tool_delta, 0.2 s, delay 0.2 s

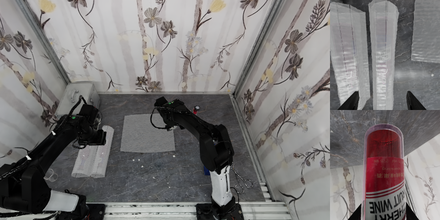R 140 709 533, 64 60 47, -41 -25 88, 49. L -325 749 408, 0 98 21, 100 0 2, 68. Camera 883, 1 77 63, 100 -1 0

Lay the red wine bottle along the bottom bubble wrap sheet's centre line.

R531519492499516544487 L500500500500500500499
